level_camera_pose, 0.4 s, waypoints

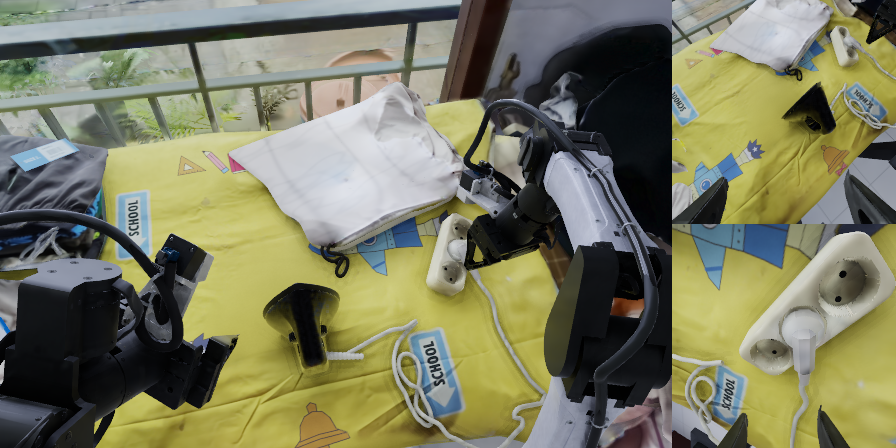R 225 765 387, -29 95 -7, 86 29 42, 46. L -149 557 204, 31 75 59, 88 0 -47, 83. Camera 854, 0 86 51, 100 0 0
R556691347471595493586529542046 L463639301531575559588500453083

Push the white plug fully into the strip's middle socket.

R561673346471596502586525544046
